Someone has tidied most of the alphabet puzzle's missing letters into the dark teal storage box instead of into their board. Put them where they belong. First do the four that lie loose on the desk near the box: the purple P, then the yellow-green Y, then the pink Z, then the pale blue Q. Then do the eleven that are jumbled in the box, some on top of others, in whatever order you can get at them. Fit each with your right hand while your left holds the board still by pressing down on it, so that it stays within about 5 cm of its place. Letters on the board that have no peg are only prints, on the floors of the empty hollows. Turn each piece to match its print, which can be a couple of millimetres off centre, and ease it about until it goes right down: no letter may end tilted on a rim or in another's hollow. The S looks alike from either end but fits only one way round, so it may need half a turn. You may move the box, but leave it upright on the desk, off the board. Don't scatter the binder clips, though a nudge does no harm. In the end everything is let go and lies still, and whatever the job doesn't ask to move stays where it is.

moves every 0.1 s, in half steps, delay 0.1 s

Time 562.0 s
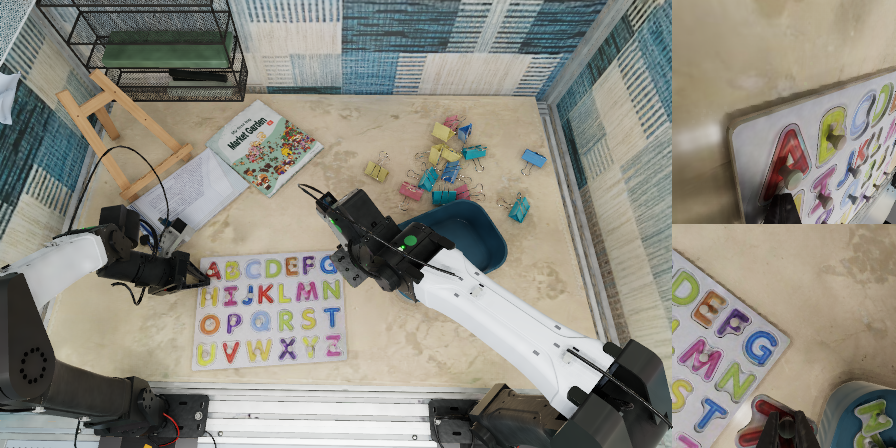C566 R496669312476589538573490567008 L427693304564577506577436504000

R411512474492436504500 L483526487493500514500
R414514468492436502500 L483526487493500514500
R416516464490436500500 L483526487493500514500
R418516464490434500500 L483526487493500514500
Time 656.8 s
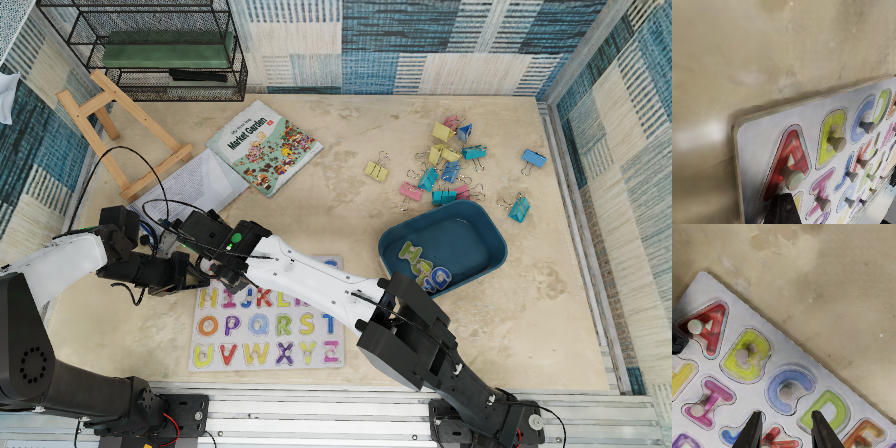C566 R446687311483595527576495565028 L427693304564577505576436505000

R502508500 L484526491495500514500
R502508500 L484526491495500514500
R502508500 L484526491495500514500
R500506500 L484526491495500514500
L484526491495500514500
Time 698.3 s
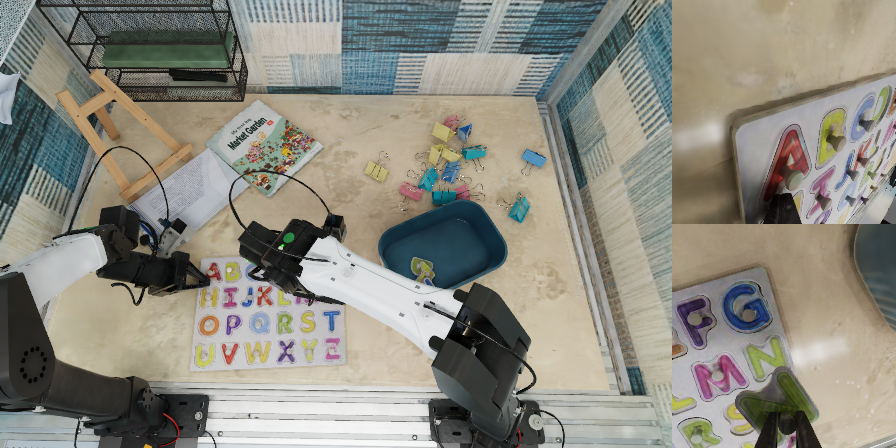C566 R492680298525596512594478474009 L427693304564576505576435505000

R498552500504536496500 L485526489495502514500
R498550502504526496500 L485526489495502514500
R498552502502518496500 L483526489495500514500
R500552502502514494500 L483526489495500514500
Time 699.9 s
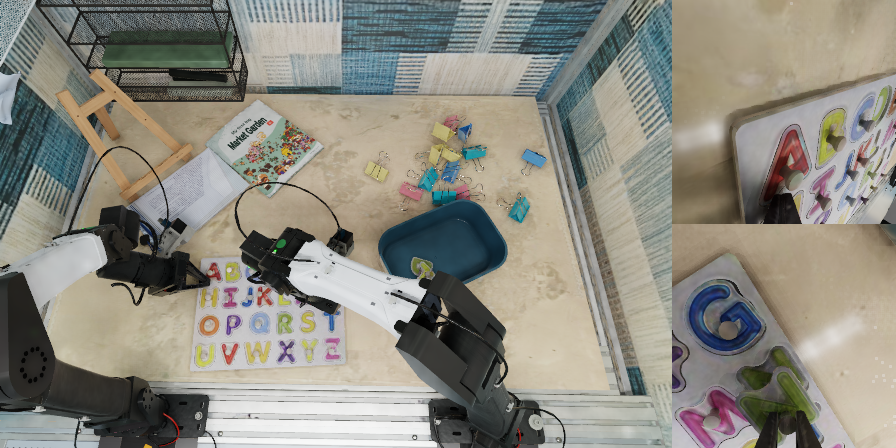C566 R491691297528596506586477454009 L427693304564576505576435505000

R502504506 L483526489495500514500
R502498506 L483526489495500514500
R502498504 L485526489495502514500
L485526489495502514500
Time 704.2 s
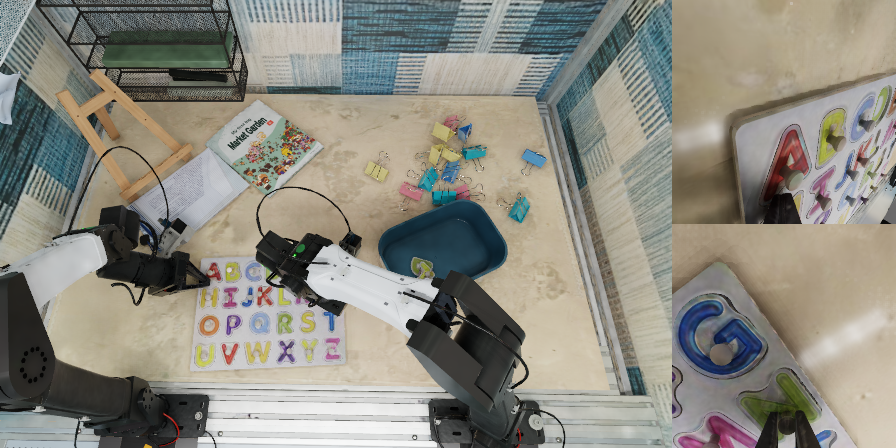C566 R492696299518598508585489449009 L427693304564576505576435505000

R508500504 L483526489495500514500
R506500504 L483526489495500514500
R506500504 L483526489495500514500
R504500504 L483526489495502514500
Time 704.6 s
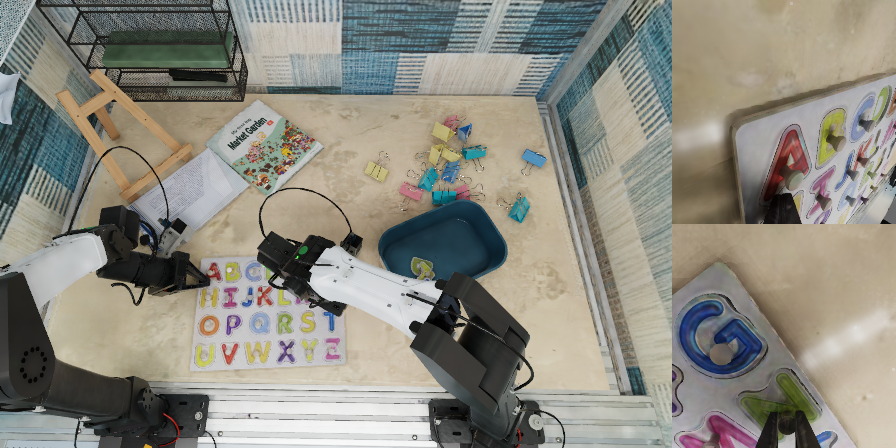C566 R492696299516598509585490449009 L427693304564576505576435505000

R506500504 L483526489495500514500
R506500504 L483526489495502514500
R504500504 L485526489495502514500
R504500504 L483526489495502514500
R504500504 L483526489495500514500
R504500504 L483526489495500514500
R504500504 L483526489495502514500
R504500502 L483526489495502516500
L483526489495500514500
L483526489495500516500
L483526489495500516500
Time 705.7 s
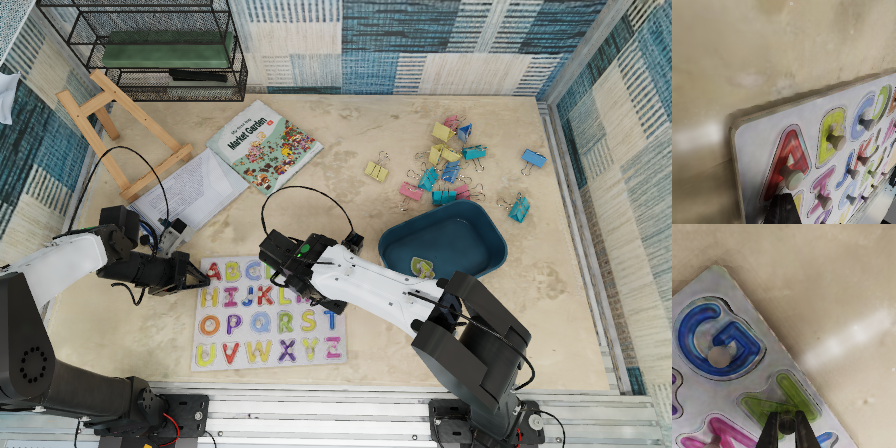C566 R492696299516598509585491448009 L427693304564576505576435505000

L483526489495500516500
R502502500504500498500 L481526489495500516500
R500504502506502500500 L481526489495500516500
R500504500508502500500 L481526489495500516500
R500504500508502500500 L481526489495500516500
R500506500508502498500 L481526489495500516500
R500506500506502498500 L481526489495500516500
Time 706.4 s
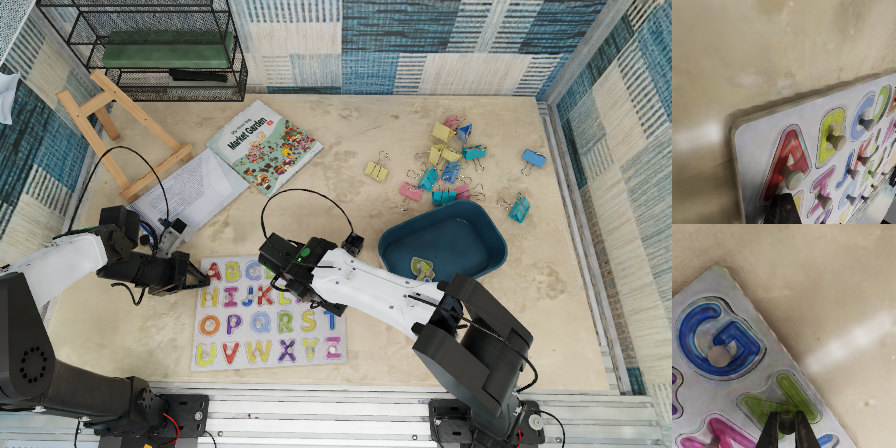C566 R492696299516598512585492448008 L427693304564576505576435505000

R500506498506502498500 L481526489495500516500
R500508498 L481526489495500516500
R500506498 L481526489495500516500
R500504498 L481526489495500516500
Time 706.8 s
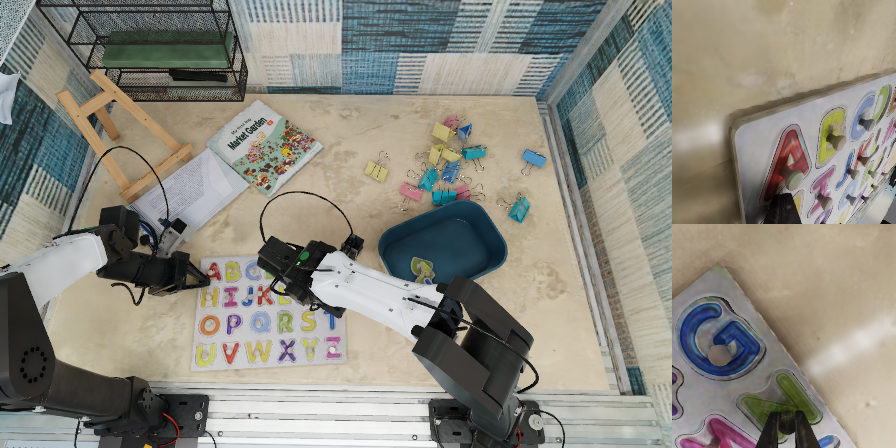C566 R492696299517598514585493448008 L427693304564576505576435505000

R500504498 L481526489495500516500
R500504498 L481526489495500516500
R500504498 L481526489495500516500
R500504498 L481526489495500516500
R500504498 L481526489495500516500
R500504498 L481526489495500516500
R500504498 L481526489495500516500
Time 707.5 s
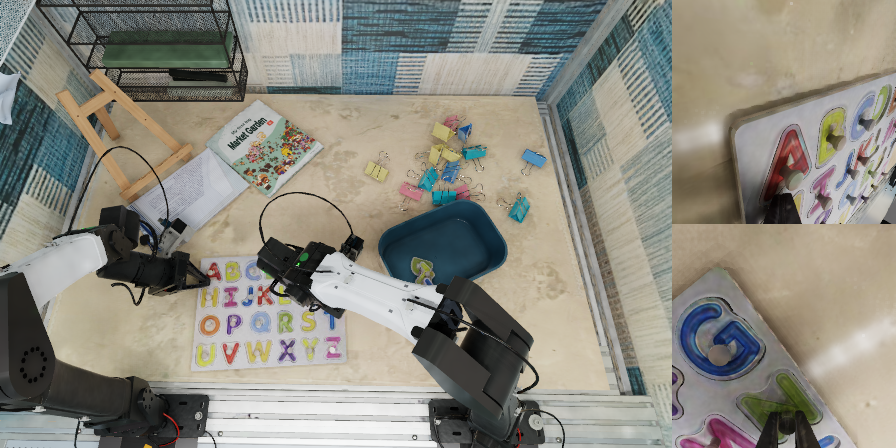C566 R492696299517597515585493447008 L427693304564576505576435505000

R500504498 L481526489495500516500
R500504498 L481526489495500516500
R500504498 L481526489495500516500
R500504498 L481526489495500516500
R500504498 L481526489495500516500
R500504498 L481526489495500516500
R500500498500500500521 L481526489495500516500
R500496500500500500521 L481526489495500516500
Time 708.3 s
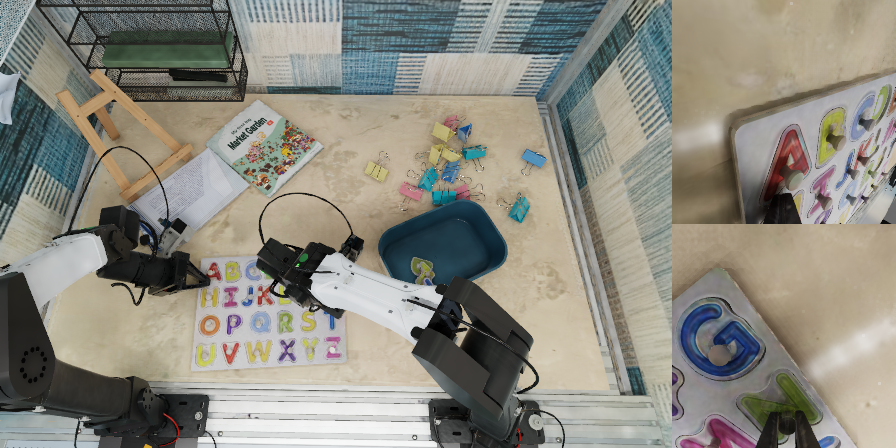C566 R492696300517597516584494447012 L427693304564576505576435505000

R498494498498500500513 L481526489495500516500
R494492494 L481526489495500516500
R492480492494500504500 L481526489495500516500
R492470492494498504500 L481526489495500516500
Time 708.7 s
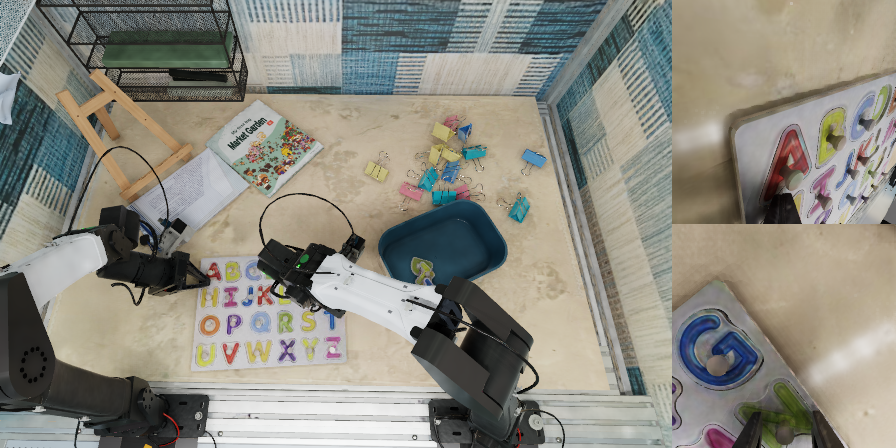C566 R493696300519597518584493446028 L427693304564576505576435505000

R492454492494498504500 L481526489495500516500
R492438492494498504500 L481526489495500516500
R492418492496506506500 L481526489495500516500
R496402492496512508500 L481526489495500516500
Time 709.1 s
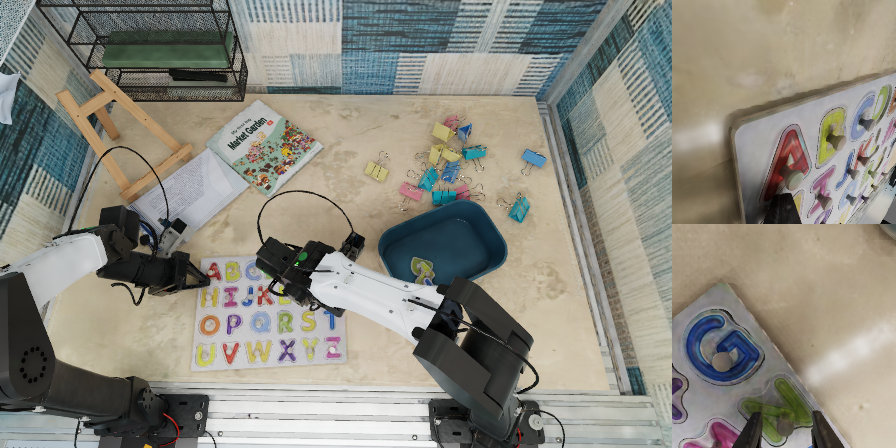C566 R493694301520596518584493446028 L427693304564576505576435505000

R518386493496526508500 L481526489495500516500
R540376492496536508500 L481526489495500516500
R568394493496542508500 L481526489495500516500
R584414492496542506500 L481526489495500516500
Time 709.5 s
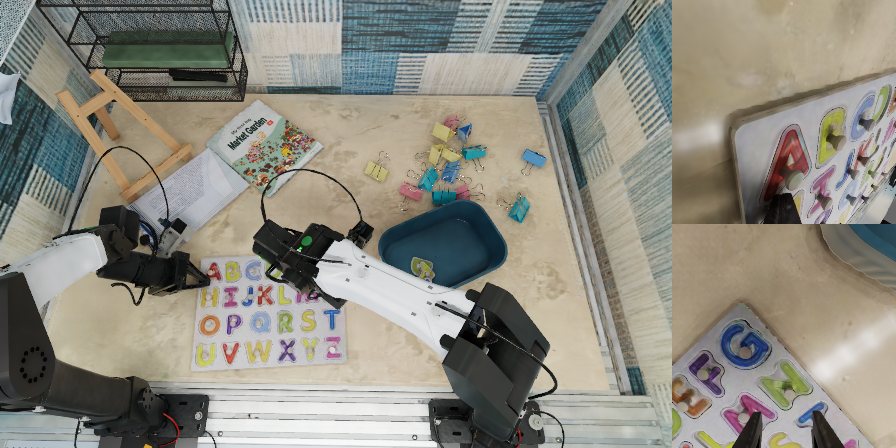C566 R495681303518597518577497436028 L427693304564576505576435505000

R576438489494534506500 L481526489495500516500
R579460486492534504500 L481526489495500516500
R581474486492532504500 L481526489495500516500
R575480487494530506500 L481526489495500516500
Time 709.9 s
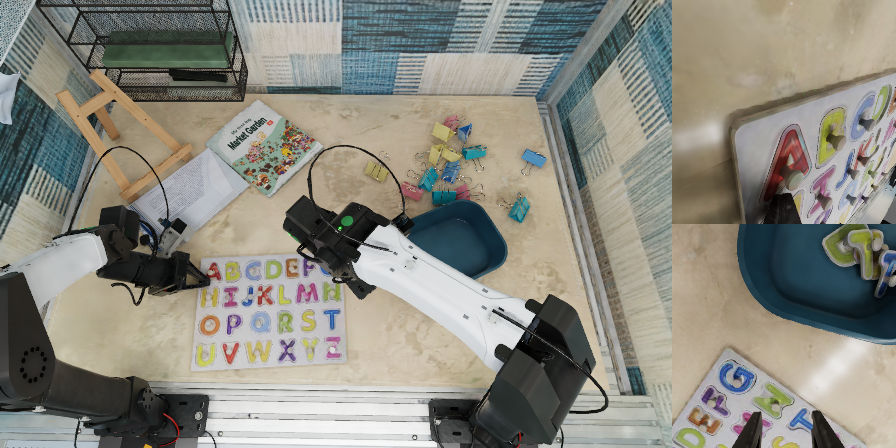C566 R508673305520597516562500421028 L427693304564576505576435505000

R576480491496530508500 L481526489495500516500
R574480493498532508500 L481526489495500516500
R566482495498528510500 L481526489495500516500
R564490499500528510500 L481526489495500516500
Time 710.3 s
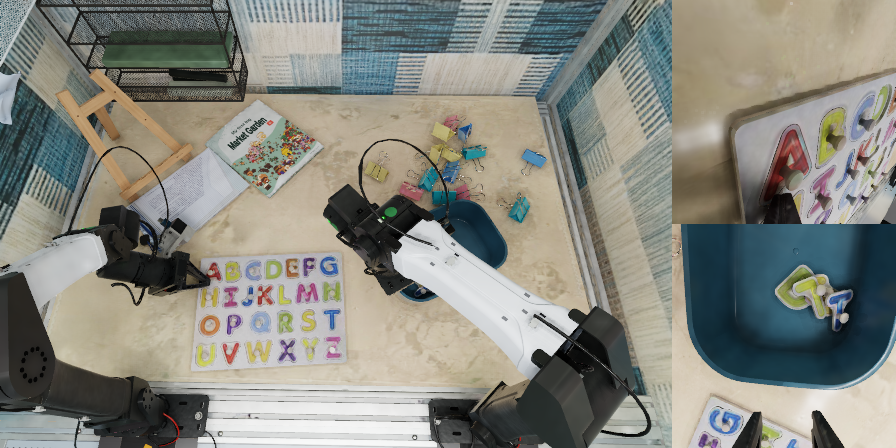C566 R522672305523597512546500411028 L427693304564576505576435505000

R558494501502526510500 L481526489495500516500
R554496502502526510500 L481526489495500516500
R532492501502518510500 L481526489495500516500
R518498499503514512500 L481526489495500516500
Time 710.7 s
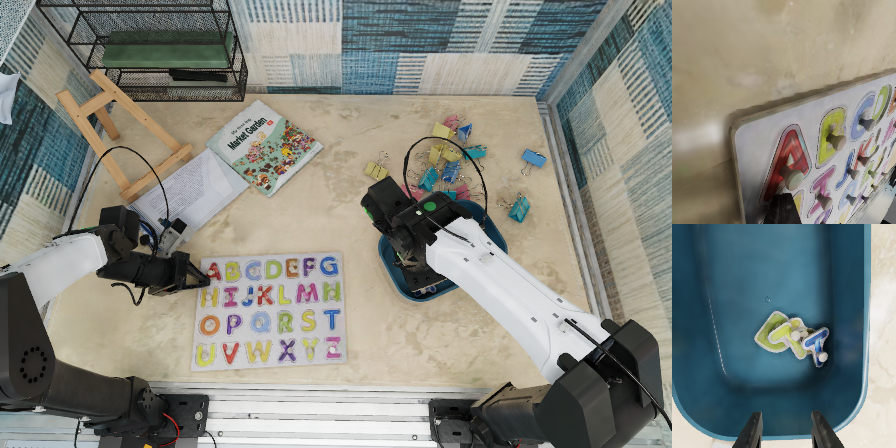C566 R534674306524597509532501405028 L427693304564576505576435505000

R510504500502512510500 L481526489495500516500
R508510498502512510500 L481526489495500516500
R504508500502510510500 L481526489495500516500
R500502500502508510500 L481526489495500516500
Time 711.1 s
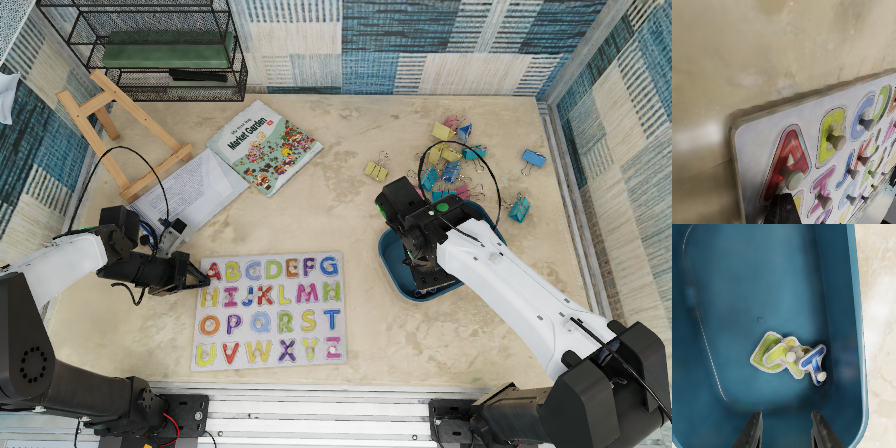C566 R539677307525597509525502403028 L427693304564576505576435505000

R500498500502508510500 L481526489495500516500
R500498500502506510500 L481526489495500516500
R500500498502506510500 L481526489495500516500
R500498498502506510500 L481526489495500516500
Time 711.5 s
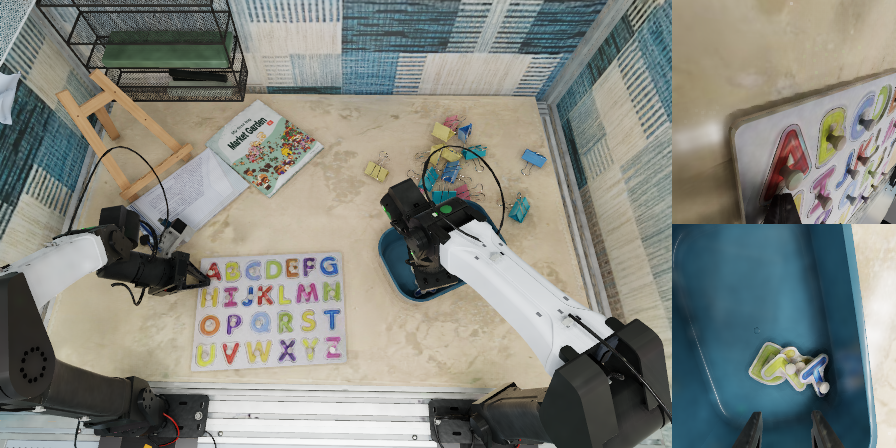C566 R541679307525597508520503402028 L427693304564576505576435505000

R496492498502504510500 L481526489495500516500
R492488498502502510500 L481526489495500516500
R488484497500500510500 L481526489495500516500
R488484497500500508500 L481526489495500516500
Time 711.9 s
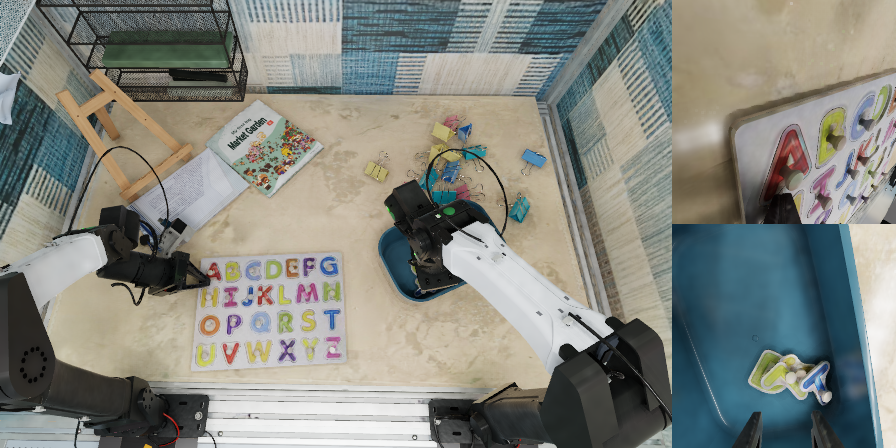C566 R542681307524597509518505402028 L427693304564576505576435505000

R490484494500500508500 L481526489495500516500
R490484494498498508500 L481526489495500516500
R490486494498498508500 L481526489495500516500
R490490494498498508500 L481526489495500514500
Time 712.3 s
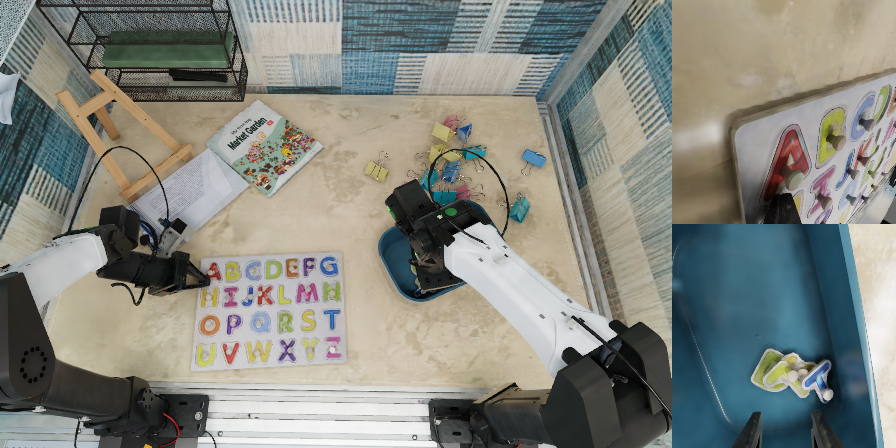C566 R541680307524597510517506402028 L427693304564576505576435505000

R492494496496498506500 L481526489495500516500
R494496498 L481526489495500516500
R496496500 L483526489495500516500
L481526489495500516500
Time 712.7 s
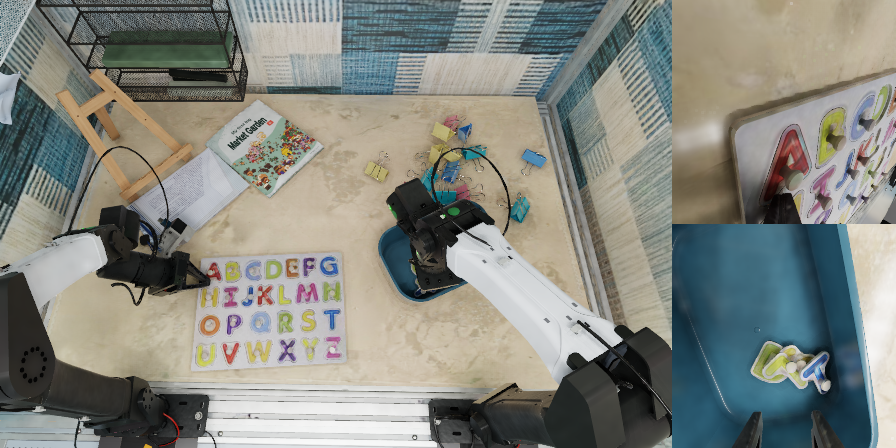C566 R540679307521597509517506402028 L427693304564576505576435505000

L481526489495500516500
L481526489495500516500
L481526489495500516500
L481526489495500516500
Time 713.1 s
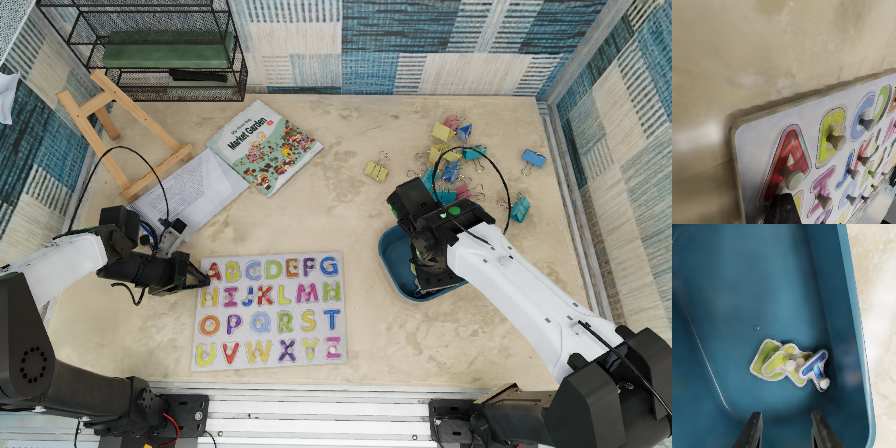C566 R540678307520598509518505402028 L427693304564576505576435505000

R504526502506500500492 L481526489495500516500
R506546504510498500492 L481526489495500516500
R510560504514498499495 L481526489495500516500
R508554510518498499500 L481526489495500516500
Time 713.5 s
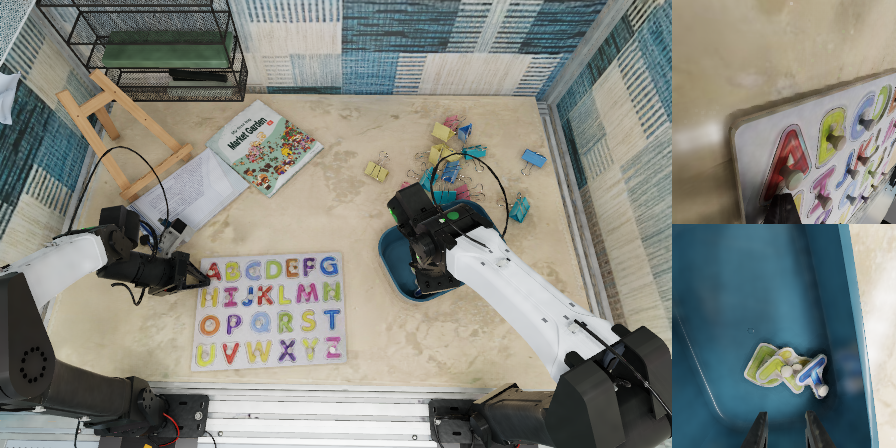C566 R541683306520598508518505402021 L427693304564576505576435505000

R505536518520498499500 L481526489495500516500
R503526522518500499500 L481526489495500516500
R503522522514500499500 L481526489495500516500
R505522516512500497500 L481526489495500516500
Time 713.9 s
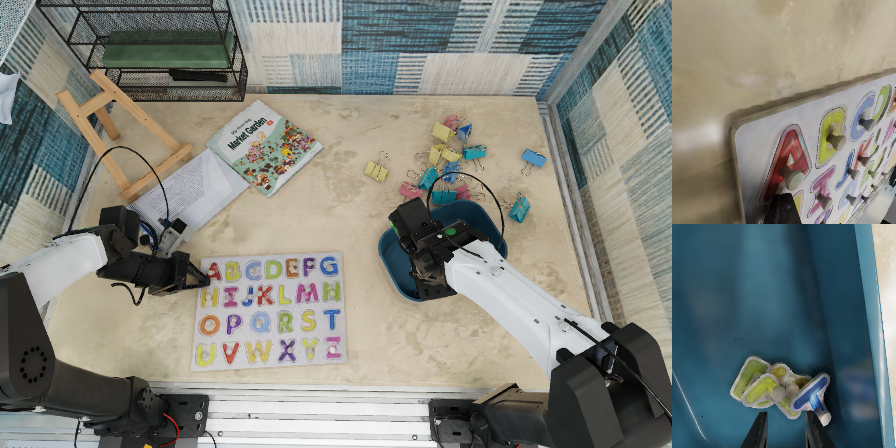C566 R541689306519597513519509402021 L427693304564576505576435505000

R507524512508500496500 L481526489495500516500
R508522508506500496500 L481526489495500516500
R508524508504500496500 L481526489495500516500
R510528504504500494500 L481526489495500516500
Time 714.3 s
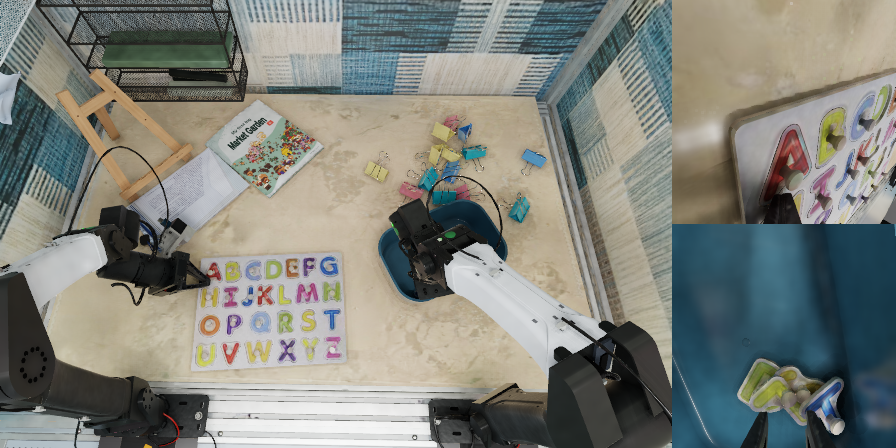C566 R541690307518597516519513403021 L427693304564576505576435505000

R510528502502500494500 L481526489495500516500
R510524502502500494500 L481526489495500516500
R508518502502500494500 L481526489495500516500
R510516500502500494500 L481526489495500516500
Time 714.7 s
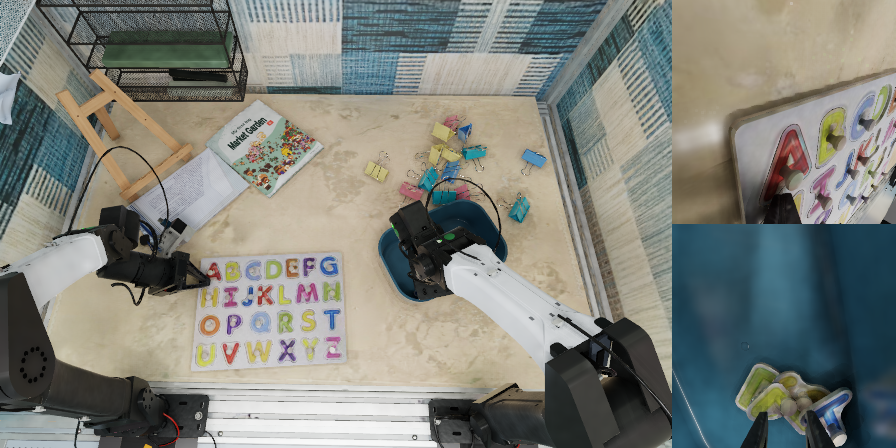C566 R541692308518597517519513403021 L427693304564576505576435505000

R510516500500502494500 L481526489495500516500
R510516498500502494500 L481526489495500516500
R510514498500502494500 L481526489495500516500
R508514498 L481526489495500516500
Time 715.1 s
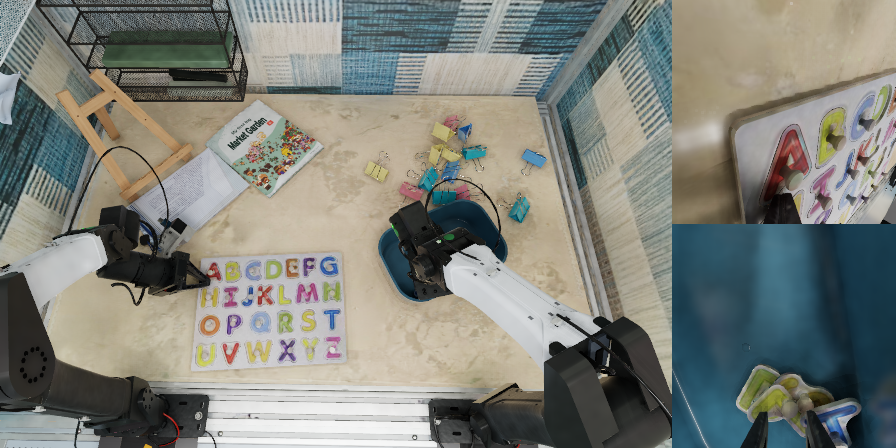C566 R541692308518597517519514403021 L427693304564576505576435505000

R508512498 L481526489495500516500
R506512496 L481526489495500516500
R506512494 L481526489495500516500
R504512492 L481526489495500516500
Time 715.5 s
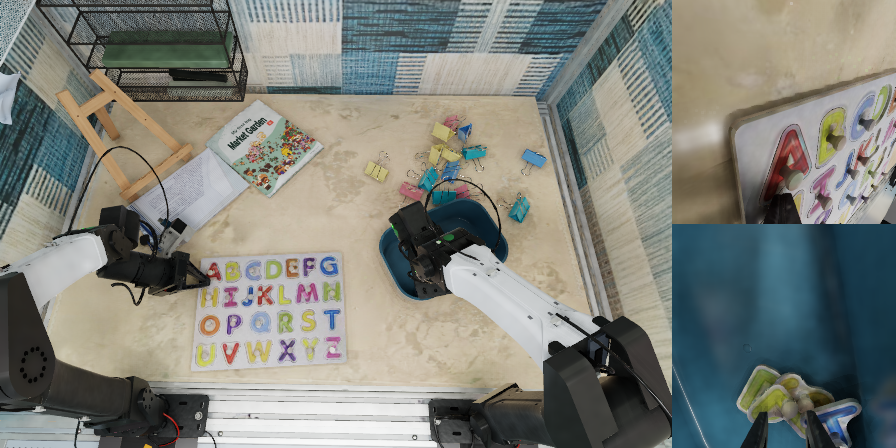C566 R542692309519596519519515403021 L427693304564576505576435505000

R504512492 L481526489495500516500
R504512492 L481526489495500516500
R504512492 L481526489495500516500
R504512492 L481526489495500516500
R504512492496500498494 L481526489495500516500
R504512492496500498494 L481526489495500516500
R502512492496500498490 L481526489495500516500
R502510492496500500492 L481526489495500516500
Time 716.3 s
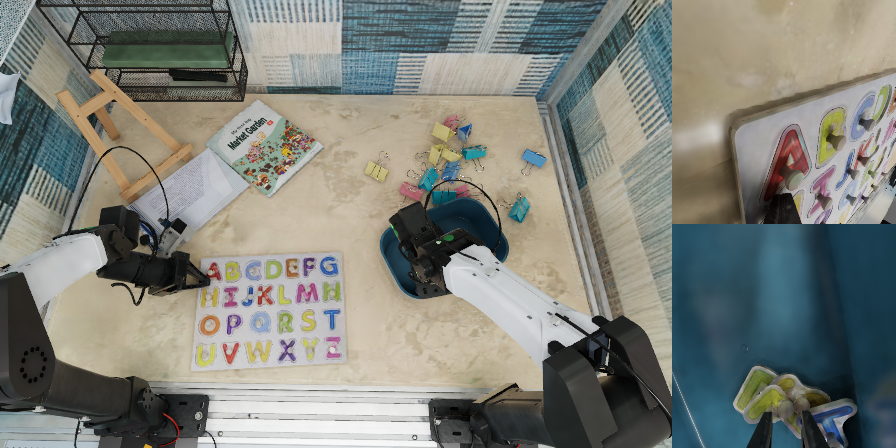C566 R542693309520596519519515403014 L427693304564576505576435505000

R500510494496500500494 L481526489495500516500
R500510490494500500495 L481526489495500516500
R500510490494500500495 L481526489495500516500
R499512488494500502500 L481526489495500516500
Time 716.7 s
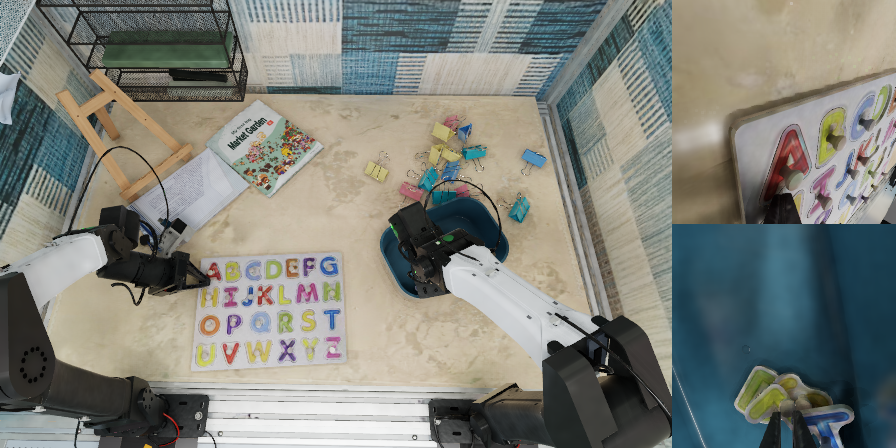C566 R542692309521596520519516403003 L427693304564576505576435505000

R499512486492500502500 L481526489495500516500
R499512486492500502500 L481526489495500516500
R499512486492500502500 L481526489495500516500
R499502486492500502504 L481526489495500516500
R499492484492500502500 L481526489495500516500
R497468482492500502500 L481526489495500516500
R495442480492500502500 L481526489495500516500
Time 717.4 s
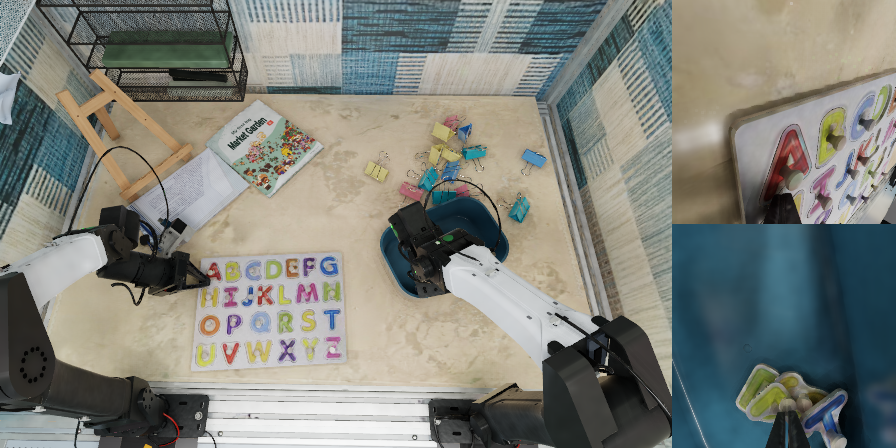C566 R542692309521596520519516403000 L427693304564576505576435505000

R493418480494500502500 L481526489495500516500
R487396489 L481526489495500516500
R488410495502502506500 L481526489495500516500
R488432493502500506500 L481526489495500516500
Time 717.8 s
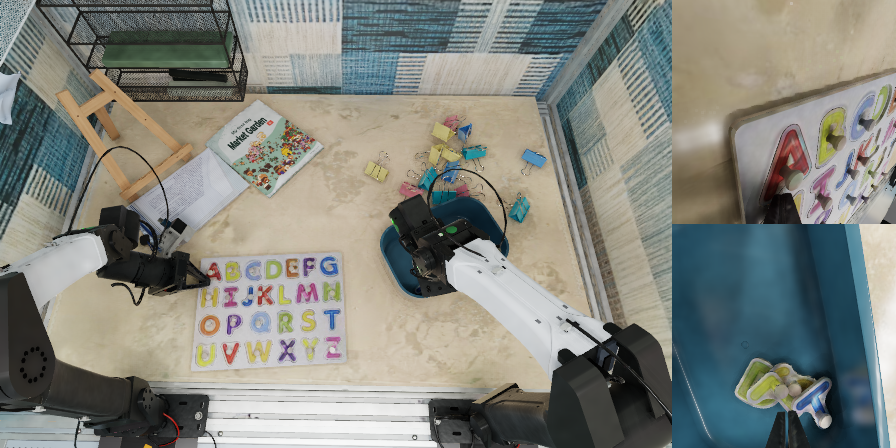C566 R543686308523596516519512403000 L427693304564576505576435505000

R492458490 L481526489495500516500
R492466492502500506500 L481526489495500516500
R488464501506500508500 L481526489495500516500
R486464503506500508500 L481526489495500516500
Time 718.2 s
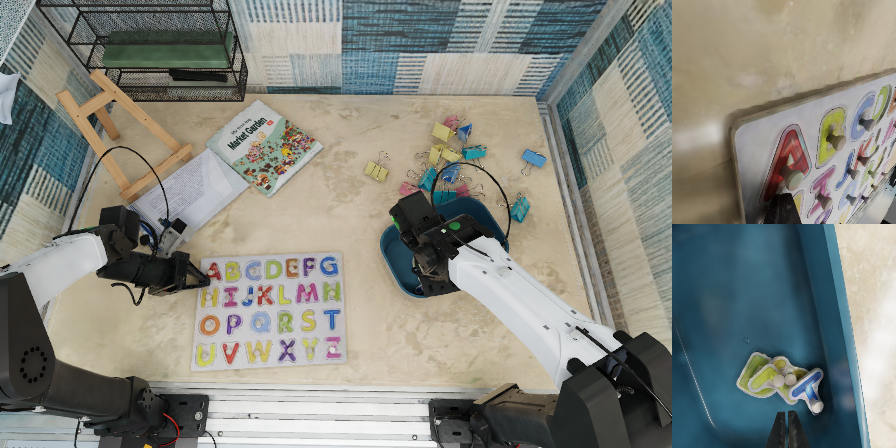C566 R543683306524596514519509402000 L427693304564576505576435505000

R486468505506500508500 L481526489495500516500
R490476504504500508500 L481526489495500516500
R494492498 L481526489495500516500
L481526489495500516500
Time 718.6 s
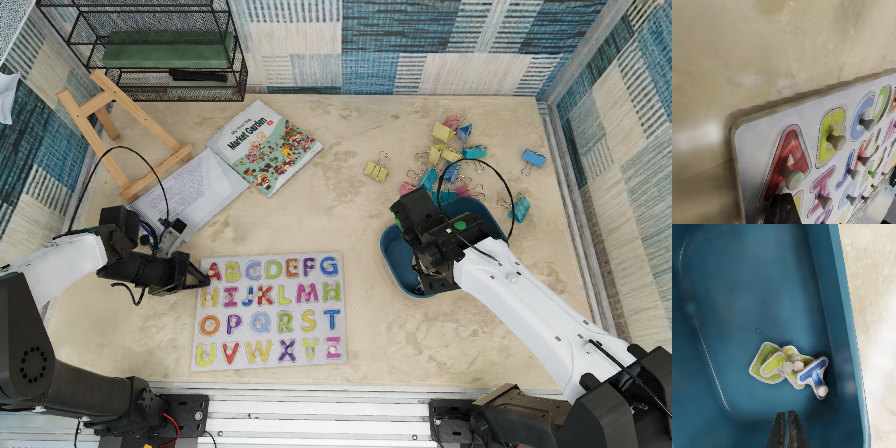C566 R542679307521596517519513403000 L427693304564576505576435505000

L481526489495500516500
L481526489495500516500
L481526489495500516500
L481526489495500516500
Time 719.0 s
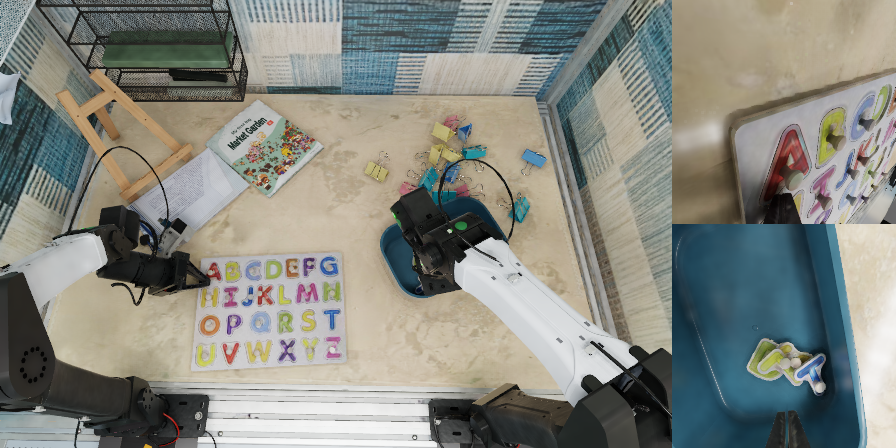C566 R541679306520597516519512403000 L427693304564576505576435505000

R507520512488508501519 L481526489495500516500
R511538522476514503519 L481526489495500516500
R509538522476512501513 L481526489495500516500
R508548510480508501500 L481526489495500516500
R504544498488502501500 L481526489495500516500
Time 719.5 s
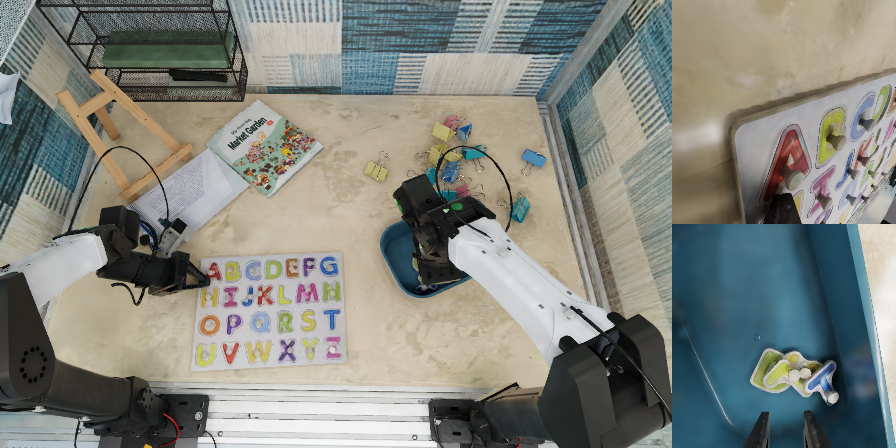C566 R542683310520598508513505401019 L427693304564576505576435505000

R504542498490502500500 L481526489495500516500
R506546498492502500500 L481526489495500516500
R506546496494502498500 L481526489495500516500
R506542496 L481526489495500516500
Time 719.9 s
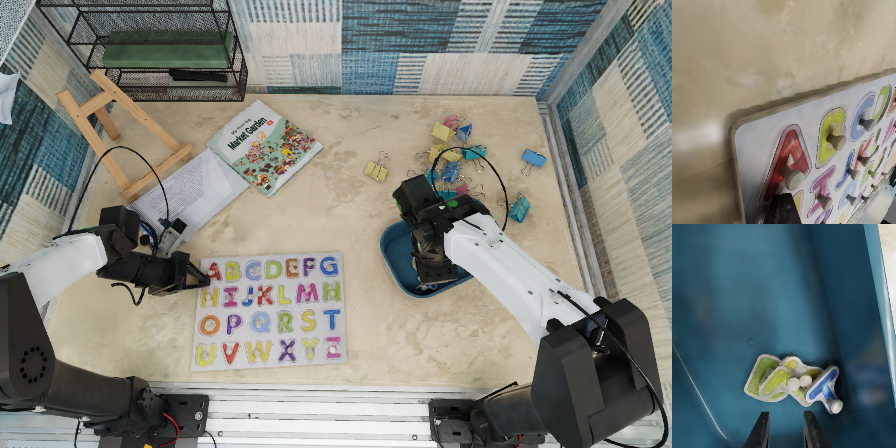C566 R542686310519598504512502401019 L427693304564576505576435505000

R506540498 L481526489495500516500
R506536500 L481526489495500516500
R506536498 L481526489495500516500
R506536498 L481526489495500516500
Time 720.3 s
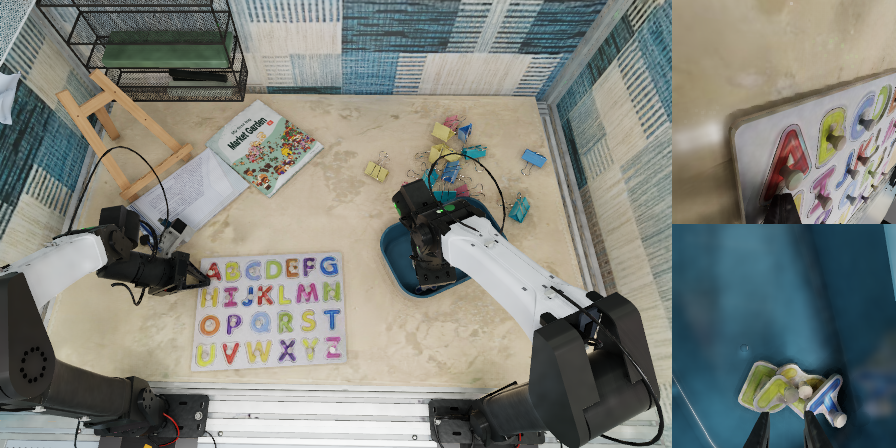C566 R542690310519598505512502401019 L427693304564576505576435505000

R508534496 L481526489495500516500
R508528496 L481526489495500516500
R508524496 L481526489495500516500
R508522496 L481526489495500516500
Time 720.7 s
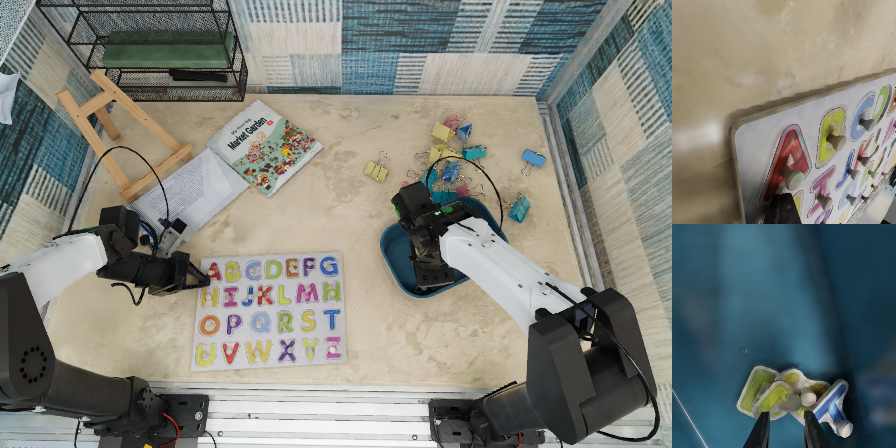C566 R542691310519598505512503401019 L427693304564576505576435505000

R508520494494500498500 L481526489495500516500
R508520494494500498500 L481526489495500516500
R508518492494500498500 L481526489495500516500
R504510494 L481526489495500516500
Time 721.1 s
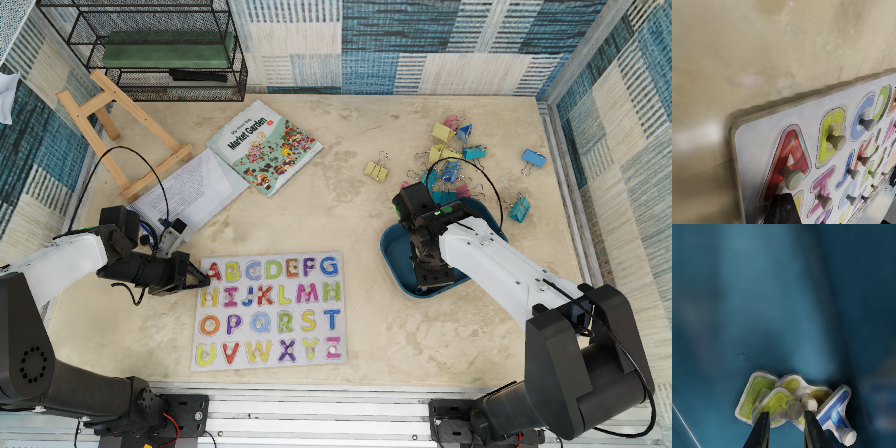C566 R543693310519598504511502401019 L427693304564576505576435505000

R504510494 L481526489495500516500
R502506494 L481526489495500516500
R502504496 L481526489495500516500
R502504496 L481526489495500516500
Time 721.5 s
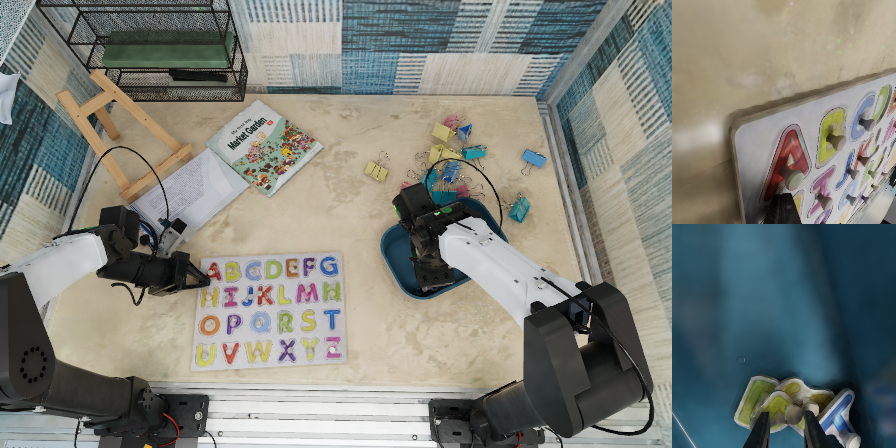C566 R543694310519598504511501401019 L427693304564576505576435505000

R502504496 L481526489495500516500
R502502496 L481526489495500516500
R502502496 L481526489495500516500
R502502496 L481526489495500516500
R502502496 L481526489495500516500
R502502496 L481526489495500516500
R502502496 L481526489495500516500
R502502496 L481526489495500516500
R502502496498500498494 L481526489495500516500
R502502496498500500494 L481526489495500516500
R502502498498500500491 L481526489495500516500
